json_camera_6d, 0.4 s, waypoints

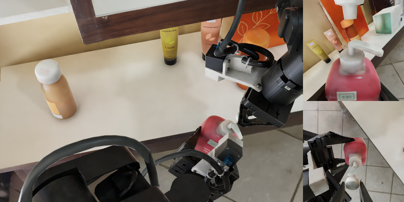R 158 25 652, -30 47 83, 46 -69 55, 20. L 118 79 741, 42 -67 62, 83 55 3, 68. Camera 759, -7 -56 -82
{"right": {"position": [0.158, 0.025, 0.652], "rotation": [-0.835, -0.550, 0.011, 0.463, -0.693, 0.553], "gripper": 0.020}, "left": {"position": [0.118, 0.079, 0.741], "rotation": [0.363, -0.499, -0.787, 0.833, 0.553, 0.034], "gripper": 0.068}}

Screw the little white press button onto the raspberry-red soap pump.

{"right": {"position": [0.158, 0.025, 0.654], "rotation": [-0.774, -0.630, 0.052, 0.549, -0.629, 0.550], "gripper": 0.000}, "left": {"position": [0.118, 0.079, 0.741], "rotation": [0.363, -0.499, -0.787, 0.833, 0.553, 0.034], "gripper": 0.028}}
